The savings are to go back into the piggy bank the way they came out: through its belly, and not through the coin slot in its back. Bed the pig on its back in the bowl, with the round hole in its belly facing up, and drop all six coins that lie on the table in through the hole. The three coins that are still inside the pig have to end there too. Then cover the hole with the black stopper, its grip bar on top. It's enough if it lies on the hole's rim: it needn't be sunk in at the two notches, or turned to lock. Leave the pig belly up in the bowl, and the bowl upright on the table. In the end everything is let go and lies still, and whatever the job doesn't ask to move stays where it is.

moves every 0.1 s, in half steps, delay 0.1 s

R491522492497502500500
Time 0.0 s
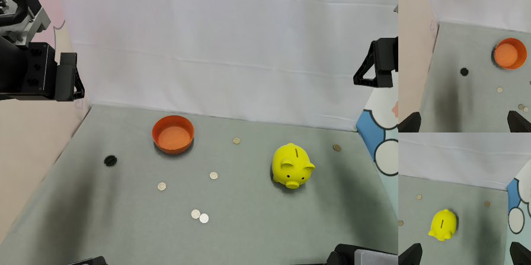C555 R578564321498588548600500506092 L437567309497592540600502503092

R480546483496504501500
R464574469493510500500
R456586458493514500500
R453600451493520500500
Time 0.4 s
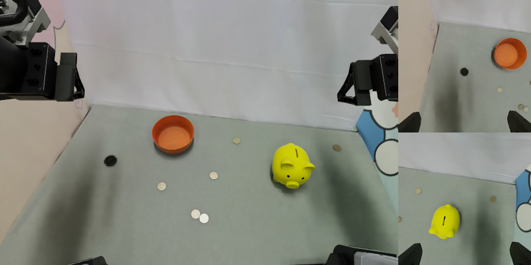C555 R573574318497590543600500506092 L437567309497592540600502503092

R454608449491524502500
R457606450490526500500
R461602455491526502500
R468584464494526499500
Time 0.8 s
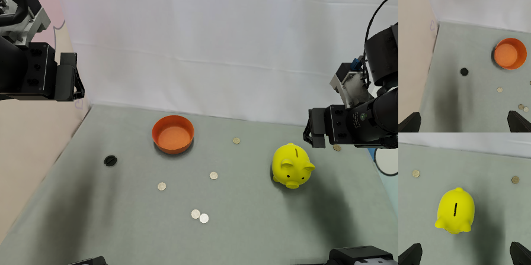C555 R563594309499593536600500501092 L437567309497592540600502503092

R473572470496526501500
R480552480500522500500
R486540485501518502500
R495518494503514500500
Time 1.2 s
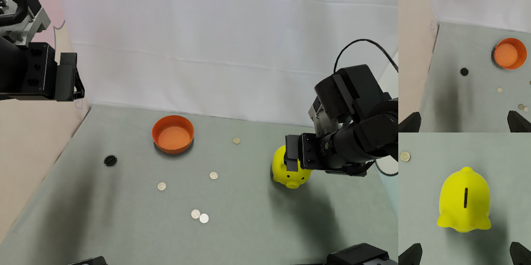C555 R558607304502595530600500494092 L437567309497592540600502503092

R499504498506510501500
R501494504507506500500
R501494504507504500500
R499494506504502499500
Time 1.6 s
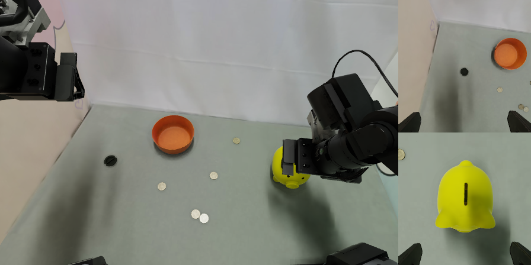C555 R557609303503595530599500489092 L437567309497592540600502503092

R498494504
R500494503
R500494503
R500496503
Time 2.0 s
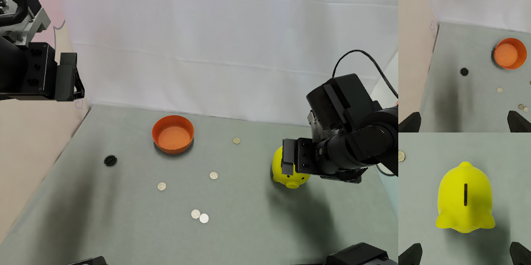C555 R557609303504595531599500489092 L437567309497592540600502503092

R500496503
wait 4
R500508507
R500520513
R502532513500502500500
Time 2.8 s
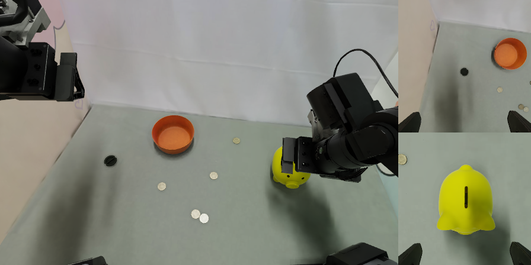C555 R557608304503594534599501489092 L437567309497592540600502503092

R506546505493502498500
R508550501493500498500
R510550503493502498500
R510548500493500498500
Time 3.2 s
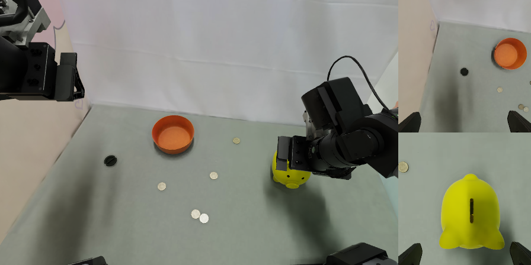C555 R556613307503593536599502488092 L437567309497592540600502503092

R510546500490500497500
R509534496490500497500
R507524492492500499500
R506518491494500499500
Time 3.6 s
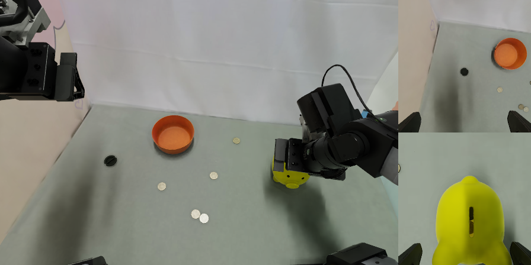C555 R557617309504594535599501487092 L437567309497592540600502503092

R506518491
R506516491494500499500
R506514491
R505512494
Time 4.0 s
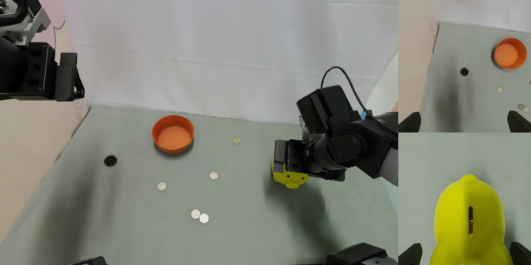C555 R557618308504594534599501487092 L437567309497592540600502503092

R502508496
R500506497
hold
hold
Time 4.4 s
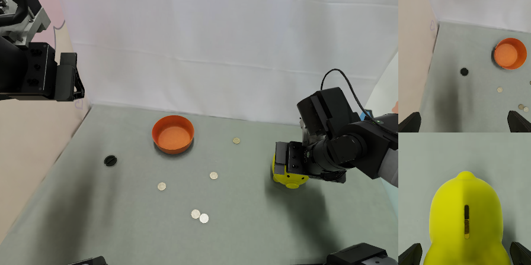C555 R558619308505594533599500487092 L437567309497592540600502503092

R497500500498498501466
R498500501500500500466
R498500501500500500484
R498500501500500500483
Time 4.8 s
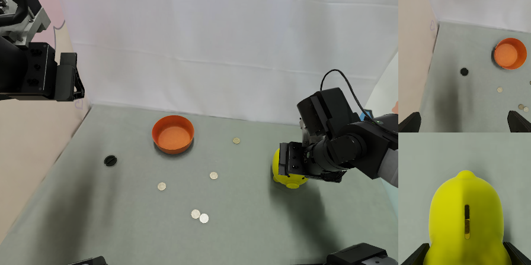C555 R558619308504594533599500488075 L437567309497592540600502503092

R500500500500500500483
R498474501499500506490 L516510501500500487500
R498450501501498512490 L531522501502498476500
R490428507504496529490 L555534503502496456500
R478412521512494546490 L571534504505494441500
R460408530516490561490 L585530503509494428500
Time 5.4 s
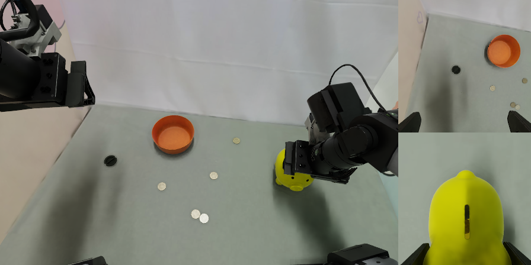C555 R559615306498596528599506485075 L441574309507593537599490504092

R444414529516486568490 L590528503511492422500
R428430527514482572490 L594526502510492417500
R418438527513482573490 L596524500511492414500
R413446531512484576490 L598522501509492413500
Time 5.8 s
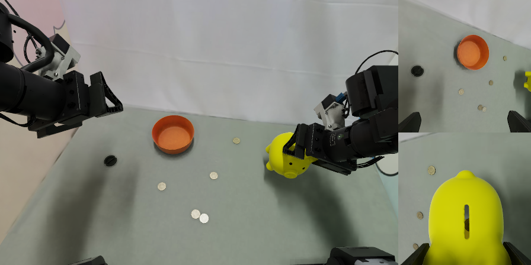C555 R555607310469590532592537486075 L454584310537584540590457508092

R413450531511486577490 L598520496505492411500
R411458522505488579490 L596518495503494410500
R410470513497488580490 L598516494501496409500
R410476507493488580490 L598516491497498407500
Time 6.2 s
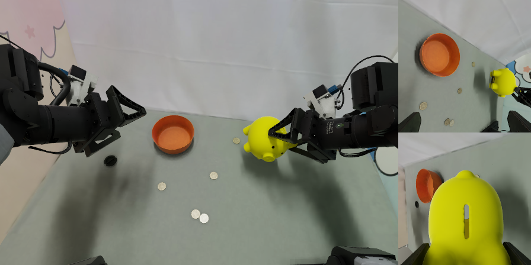C555 R544603317439571536575566495075 L466595313562561549566426508092

R411474505490490583490 L600520482489500406500
R409474499484490582490 L593524480480502407500
R407476493479486581490 L586532478471504409500
R406480486470484580490 L568538481461506422500
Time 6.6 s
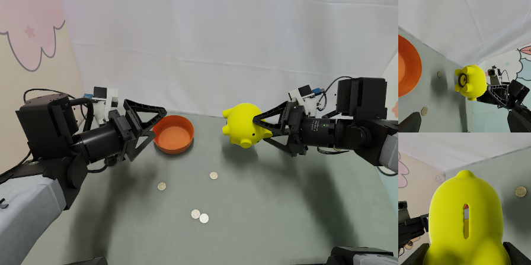C555 R534602324417541539546589504075 L481599317579523557533406491092

R411488482461484577490 L552554486445508434500
R425500477451484565490 L530540493452504456500
R437512480441484552490 L515522496464502475500
R462514486447490530490 L506504498480500487500
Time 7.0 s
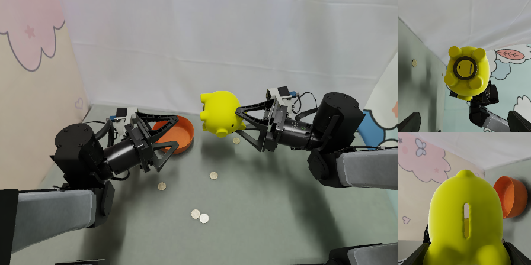C555 R521599325406507532510599510075 L490604315585506552504400505092

R480508490459494516490 L503496500494500495500
R491496492479498508490 L504496499
R491494494491498504490 L504496499
R492496496495496504490 L503496500
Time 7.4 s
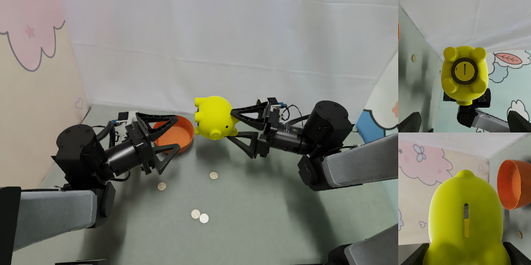C555 R519601324405503530501600492075 L491604315585506552500401511092

R492496496
R496496498
R496494498
R497494500
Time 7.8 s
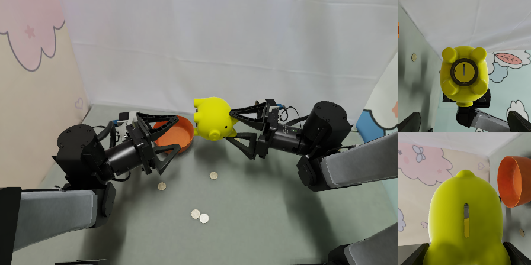C555 R518601324404503529500599489075 L491604315585506552500401512092

R497494500
R498494501
R498496501
R500496503
R500496503
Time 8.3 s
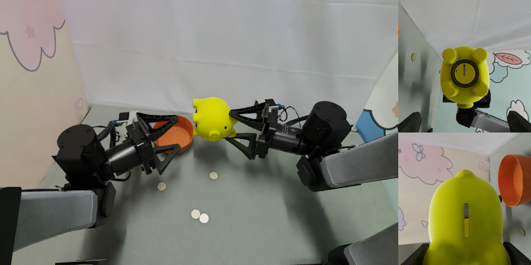C555 R518601324404503528500599489075 L491604315585506552500401512092

hold
R500496503
hold
R500496503
hold
L510496507
L522496513
L528498521
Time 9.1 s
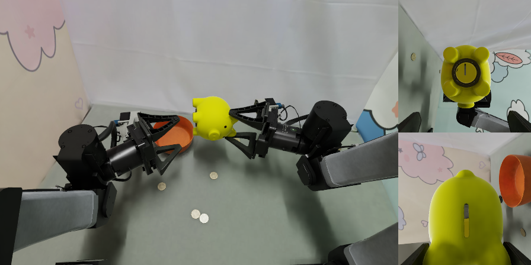C555 R518600324404503528500599490075 L492604314586506551500401511092

L529500528498498501500
L527506532
L527506532497498502500
L524512532494496502500
